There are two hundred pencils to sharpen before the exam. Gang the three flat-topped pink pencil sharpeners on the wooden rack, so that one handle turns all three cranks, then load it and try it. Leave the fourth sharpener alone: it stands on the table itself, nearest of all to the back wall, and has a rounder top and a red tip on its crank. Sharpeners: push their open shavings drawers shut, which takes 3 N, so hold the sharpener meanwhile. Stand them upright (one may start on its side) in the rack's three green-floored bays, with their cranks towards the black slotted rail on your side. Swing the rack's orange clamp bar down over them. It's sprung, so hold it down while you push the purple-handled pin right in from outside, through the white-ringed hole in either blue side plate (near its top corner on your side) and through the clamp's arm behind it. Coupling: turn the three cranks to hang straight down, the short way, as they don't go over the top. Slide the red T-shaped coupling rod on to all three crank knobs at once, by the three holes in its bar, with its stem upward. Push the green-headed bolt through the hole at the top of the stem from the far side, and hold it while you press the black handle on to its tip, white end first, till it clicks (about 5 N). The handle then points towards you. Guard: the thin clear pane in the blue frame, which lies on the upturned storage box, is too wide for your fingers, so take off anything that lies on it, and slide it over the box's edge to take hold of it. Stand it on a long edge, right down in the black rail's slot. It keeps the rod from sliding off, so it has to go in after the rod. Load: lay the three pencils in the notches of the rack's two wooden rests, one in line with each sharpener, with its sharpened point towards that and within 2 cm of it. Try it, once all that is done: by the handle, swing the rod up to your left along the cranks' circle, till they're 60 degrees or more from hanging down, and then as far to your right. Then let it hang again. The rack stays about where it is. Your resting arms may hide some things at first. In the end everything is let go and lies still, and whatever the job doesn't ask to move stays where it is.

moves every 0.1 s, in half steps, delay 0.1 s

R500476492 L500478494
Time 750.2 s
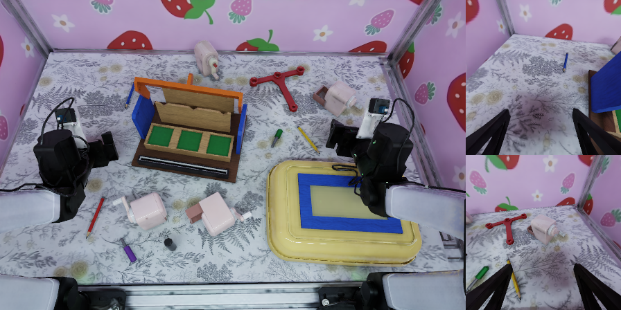C561 R579648355512537592599502487090 L418661346483547587598502518089

R502452485 L498458486
R502416475 L498422478
R501394471 L499400473
R494396468489498499500 L507398471494502500500
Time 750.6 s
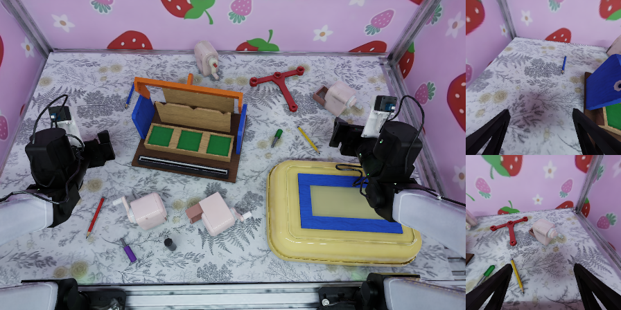C561 R579637352512534593599502487090 L418652343483545588598502518089

R487412464477496500500 L513406470485504500500
R477438458456494499500 L520424466468508498500
R469460452443490496500 L529438462456512497500
R464470447433490496500 L537444458445516495500
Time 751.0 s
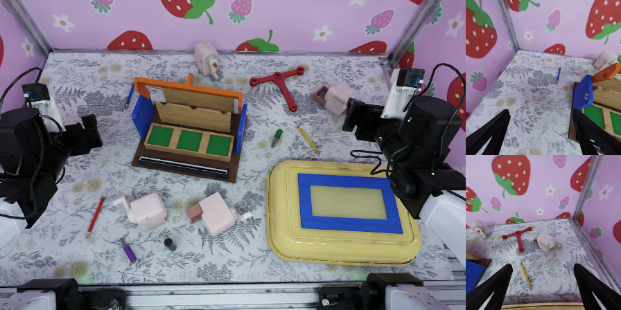C561 R578620350510538592599502488090 L419635341484546587599502516089

R468478440431490495500 L541448450441518496500
R469482436428492494500 L542454446439518495500
R473486433426492494500 L543462442437518495500
R474484428428492494500 L541466440437518495500
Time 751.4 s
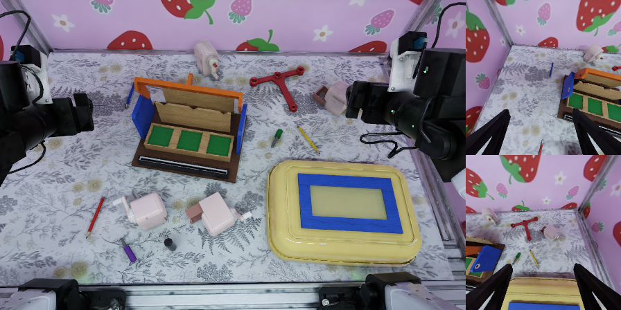C561 R572608347505559580600499495090 L425619339492563577600503508089

R475480428430492493500 L538462439441516496500
R480490431441494494500 L529476443451512496500
R488500437451496494500 L522490447460510498500
R496514445464500497500 L511506456471506499500
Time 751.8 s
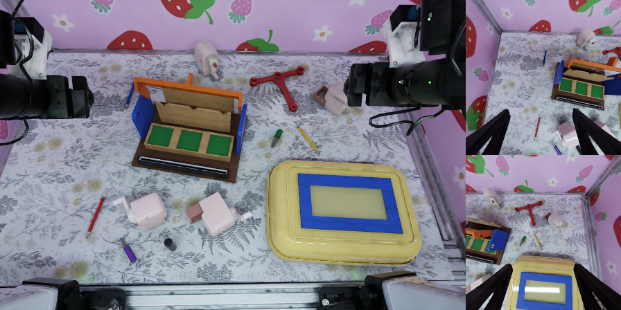C561 R567601344502578563600496501090 L429609335498578562600502500089

R500514459477502498500 L509508469479504499500
R501510473485502498500 L506504482489504499500
R500504484491500498500 L506498490494502500500
R499500488 L505494495
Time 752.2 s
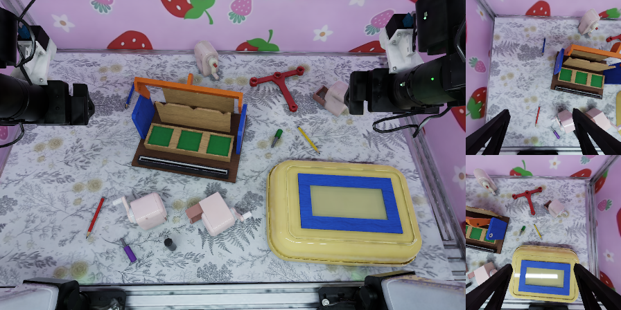C561 R567603339503584554600495502090 L430610330499584554600502499089

R498498492 L503494497
R499498494 L504494499
hold
hold
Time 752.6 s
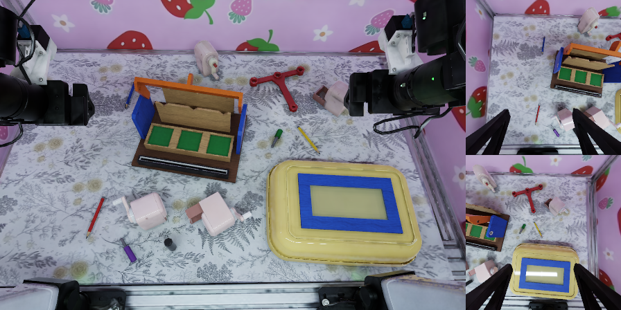C561 R567603338503585553600495502090 L431609330500585553600502498089

hold
hold
hold
R480504509511500503500 L504510493504508499500
R460512514520500505500 L511522485505518497500
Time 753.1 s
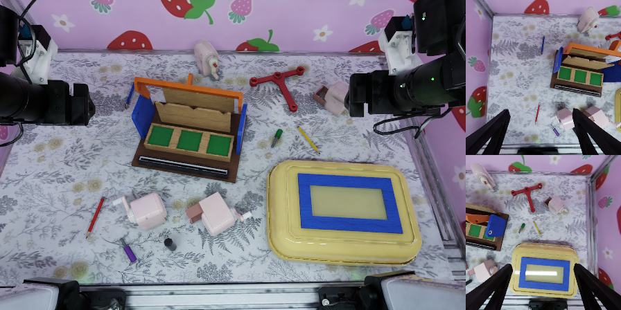C561 R567603338504585552600495502090 L431609330500585553600502498089

R437520520531500509500 L520536472507530496500
R428518525540504512500 L527538466511538495500
R444500531540506512500 L525524475513534495500
R441494527541508516500 L524520481515534494500
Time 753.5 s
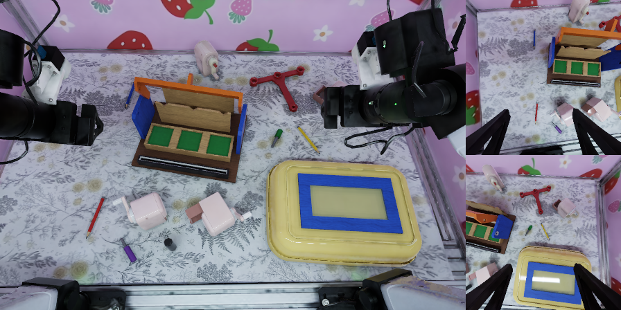C561 R556609338500581559600496505090 L433616324509585552599500485089

R438492522542508520500 L523522484515534494500
R433500511538506521500 L524528481513534495500
R432496499537506524500 L526528479513534495500
R431494495537504526500 L526526481515536494500
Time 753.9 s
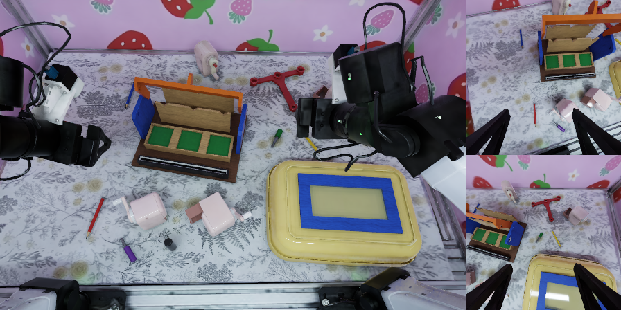C561 R545612337494572570600502506090 L436620320519583553595498469089

R431494487537502526500 L526528479515536494500
R432494478536500526500 L525528477515536494500
R435492473534500528500 L529528476515536494500
R438494466534498528500 L529528476515536494500
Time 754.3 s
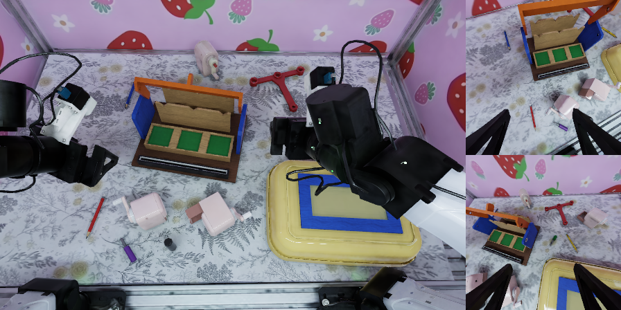C561 R533616331485561577599510511090 L439626316530580552589497454089

R443496461530498528500 L529530476515536492494
R446496458525498527500 L529530476515536492494
R447494456523498527500 L529530476515538492500
R453500452520498524500 L530528474515538492500
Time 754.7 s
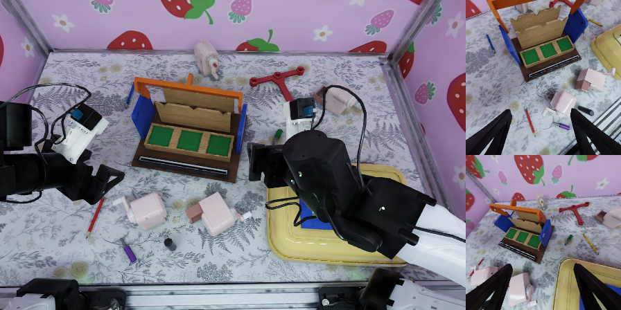C561 R522619322474552582596517520090 L442631311540578549580497440084

R456506449518498522500 L530528474515538492500
R460508448514498521500 L530530472515538492500
R466512447511498518500 L530530472515538492494
R470516446508498516500 L529532470514538490494
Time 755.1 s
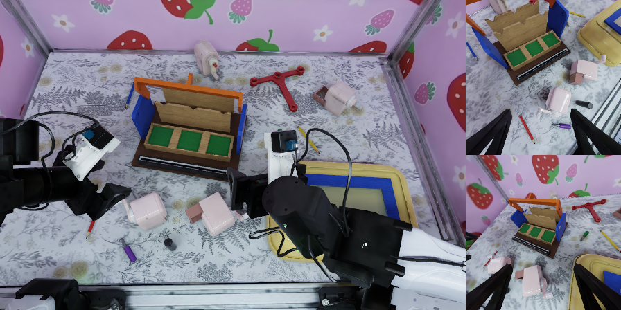C561 R513622311465545582593522528090 L446637307550575544569497427083

R472522445508498515500 L531530469514538490500
R476532444506498509500 L531530469514536490500
R480542445505498505500 L531528469516536490500
R482548447502498501500 L533526469514538490500
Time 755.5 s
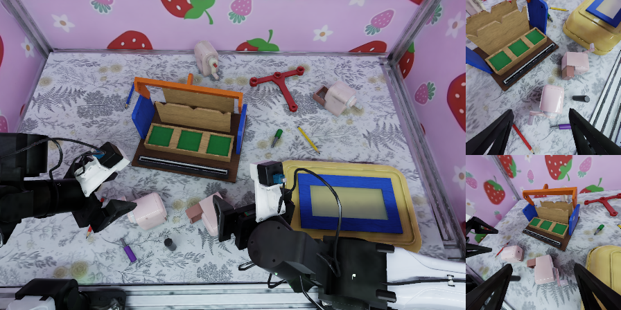C561 R506626299457542580590525535090 L449642303558572537556498417079

R490556451503498497500 L529520474512532491500
R493562456502498493500 L524514480510526491500
R498568459503498489500 L518514483508520492500
R505576470504496484500 L515512486506514492500
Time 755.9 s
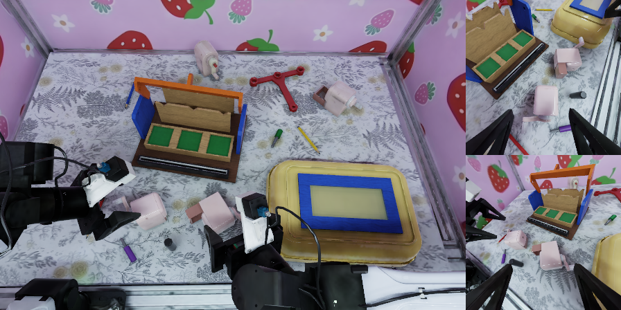C561 R502636289455545577589520540090 L451645300564570533545501411079

R511582479504496483500 L512508489504510493500
R515584486505494480500 L510506491502506493500
R516576496503494481500 L510504491500506494500
R514564505504494484500 L508506492500504494500
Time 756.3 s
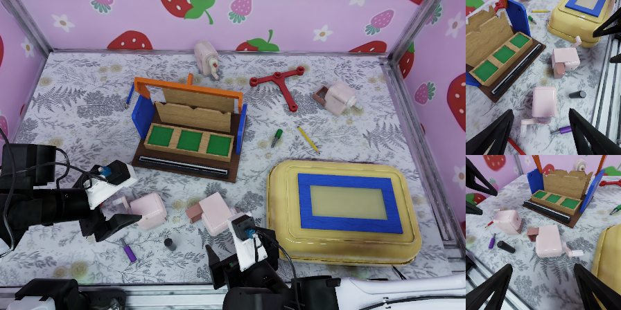C561 R503650284457550575589509545090 L451646300565569532542503409079

R513552509503496487500 L508506490500504494500
R511544510501494489500 L508504492501504496500
R511538510501494489500 L505500495
R513532509502496491500
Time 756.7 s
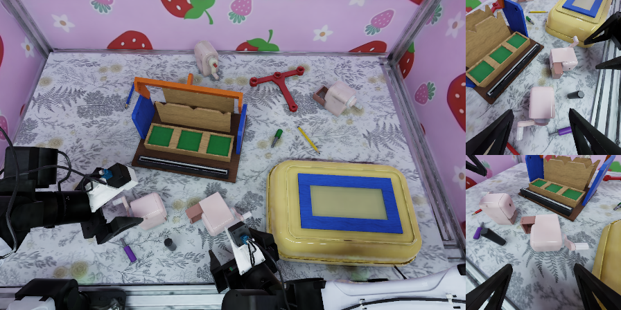C561 R503658284459552575588502547090 L452647299567568531541501409079

R510524508500496492500
R510522508500496494500
R512524507500498492500
R515530509501496489500
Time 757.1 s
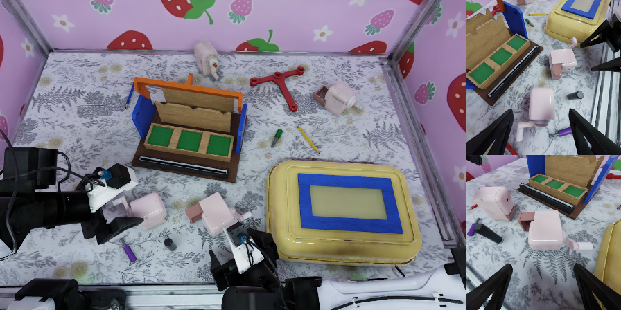C561 R503660284459553574587500548090 L452647299568567531540502408079

R517530508501496489500
R517526508502498491500
R514520507500498494500
R512514507
